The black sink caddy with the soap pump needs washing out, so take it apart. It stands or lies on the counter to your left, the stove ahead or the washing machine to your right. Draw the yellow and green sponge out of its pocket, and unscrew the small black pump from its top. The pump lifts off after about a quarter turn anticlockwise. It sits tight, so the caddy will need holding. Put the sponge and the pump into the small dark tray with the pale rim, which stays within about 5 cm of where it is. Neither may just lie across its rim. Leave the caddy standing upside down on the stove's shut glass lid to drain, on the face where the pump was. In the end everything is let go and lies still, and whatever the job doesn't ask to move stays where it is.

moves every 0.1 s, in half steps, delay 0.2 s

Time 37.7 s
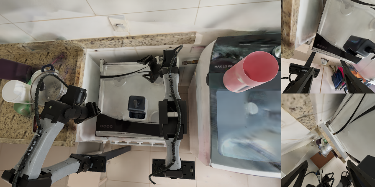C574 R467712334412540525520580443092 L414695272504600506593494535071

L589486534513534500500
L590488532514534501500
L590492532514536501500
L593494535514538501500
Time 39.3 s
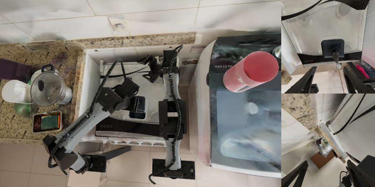C574 R467712334412540525520580443092 L456702285501599513598502481071

L534492510508514496500
L529492509507512498500
L525490508507510498500
L521490507505508497500
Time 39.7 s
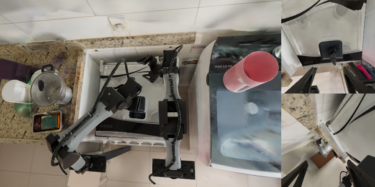C574 R467712334412540525520580443092 L458703286501599514597502477071

L516488506505508497500
L516488506505506497500
L517486504505506497500
L515490504505506497500
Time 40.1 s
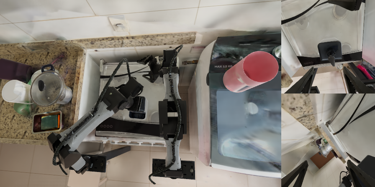C574 R467712334412540525520580443092 L459703286501599514597502476071

L509494502504504498500
L504498501
hold
hold
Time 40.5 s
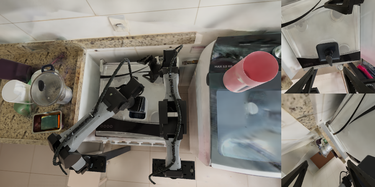C574 R467712334412540525520580443092 L461702287503599516596502474071

hold
L505512507503500497500
L511526515507502495500
L509548515507502495500
L504566511
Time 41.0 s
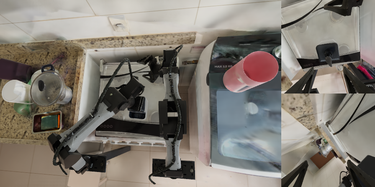C574 R467712334412540525520580443092 L462702287504598518596501473071

L501566508501502498500
L502562510
L501556508
L499554507
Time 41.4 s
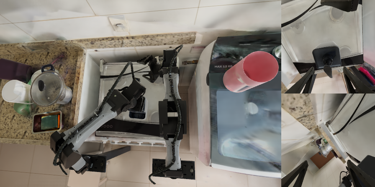C574 R467712334412540525520580443092 L463710288505598519596501472071

L496546505499500502500
L495538503
L494528501
L491522498
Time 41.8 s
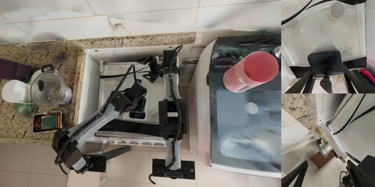C574 R467712334412540525520580443092 L463717289505598520596501471071

L491516498
L491516495495500503500
L489516494495498503460
L489516494495498503460
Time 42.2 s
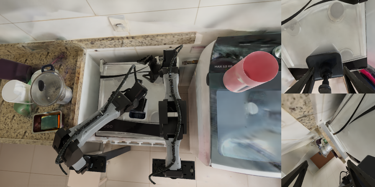C574 R467712334412540525520580443092 L464718289506598520596500471071

L491512495495498503460
L494510495496498502469
L494508495496498502473
L494508495496500502473
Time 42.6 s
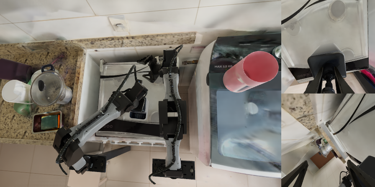C574 R467712334412540525520580443092 L463719289505598520596501471028

L494508495496500502473
R501496496495500506500 L491492492
R502494491491500511500 L488474493495500503490
R504486483486502517500 L486452507503502497490
R508480475482502522500 L486428520512504489490
R507468467482502522500 L471414536525506479490
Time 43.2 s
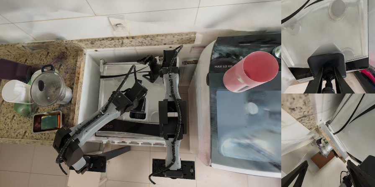C574 R467712334411539524518579441092 L462719289504598518596501471028

R505446465488502521500 L454400543536506472490
R499436473497500516500 L464400540536506472490
R493420474503500513500 L471396548542506467490
R487416471505500509500 L472404552548508464490
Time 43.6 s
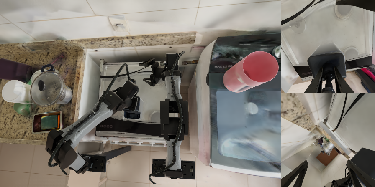C574 R468713329409535522510572431092 L451715290507598521596499472028

R489428470504498508500 L473418542542508467490
R480430468503498505500 L463414548547508468490
R472434464503498505500 L466408557555508465490
R472446464 L481412552551510467490
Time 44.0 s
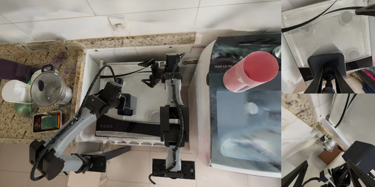C574 R468706327409533524508573432092 L443712293514595529596494472028

R461444463 L476406555555508468490
R455444463506498502500 L475402562560510464490
R446450456 L466402560566508461490
R440452456506498499500 L462398565570506462490
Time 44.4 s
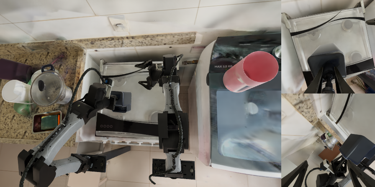C574 R464700322408531523507572431092 L433710295523589540595489472028

R438460459504498501500 L474390566576508461490
R440468463 L485384568577510463490
R458476476503500500500 L503384562569512469490
R464478481502500501500 L508384556566512474490
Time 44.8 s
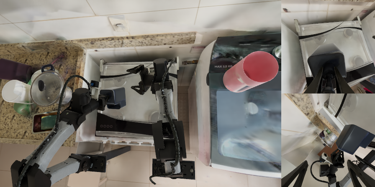C574 R454697314407531520509571431092 L421711297531578554595481474028

R469478485 L511384550563510477490
R467480481503500503500 L503390544559508479490
R468480479 L504392542555508480490
R474478484505498504500 L508394540551508485490
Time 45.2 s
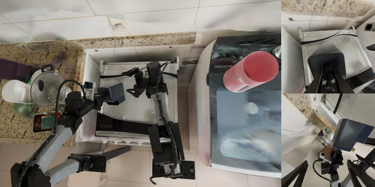C574 R449697311407532518510570429092 L417710300537568563593476471028

R480478486 L514396537547508487490
R483480486 L515400533544508490490
R483482483504498501500 L511404530543508489490
R481480485 L509406530542506490490
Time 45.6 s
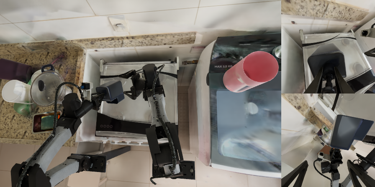C574 R445698309407531517510568428092 L416709300539563567592474471028

R481480485 L509406530542506490490
R486478486 L513404531540506492490
R490478490 L515402533540506492490
R495476493506500502500 L515400533540506492490
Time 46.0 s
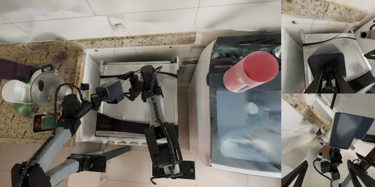C574 R443699307406532515511568427092 L415710300540563567592473471028

R495476493506500502500 L515400533540506492490
R495476493506500502500 L515402533540506492490
R495476493507500501500 L513410531539506493490
R495480496507500501500 L511430527531504494490
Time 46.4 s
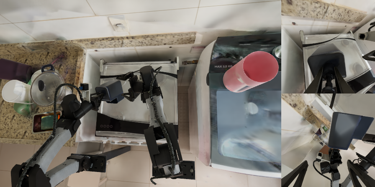C574 R442699307406532515511567427092 L415708300541560569591473470028

R497488497 L508454522521502497490
L503472515514502499490
R500504500 L501480511508500499490
L501486508
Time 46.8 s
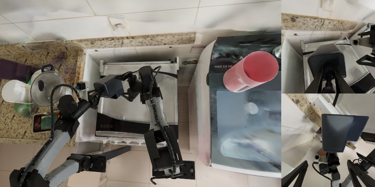C574 R442695306406530516510570429092 L416700303544550574590474465028

L499492507
L499494504
L499494504
hold
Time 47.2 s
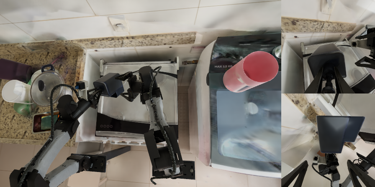C574 R442695306406531517510570429092 L417698304544548576590475464028

hold
hold
L498506499
L498506499
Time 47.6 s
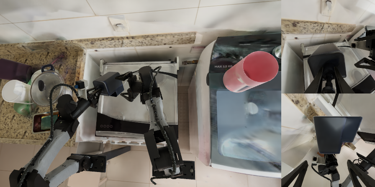C574 R442696306406531517510570429092 L417697304544547576590475463028

L498506499
L498506499
L498506499
L498504499
R487504503497498503500 L498504499
R474508507498496506500 L498504499
R458518507496496505500 L498504499
R451528509495494506500 L498504499
R457526511496496505500 L498504499
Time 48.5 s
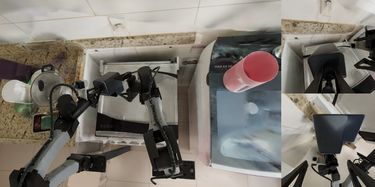C574 R440696306406530515510569429092 L417697304544547576590475463028

R465520515 L498504499
R472510518
R473506520
R473508520
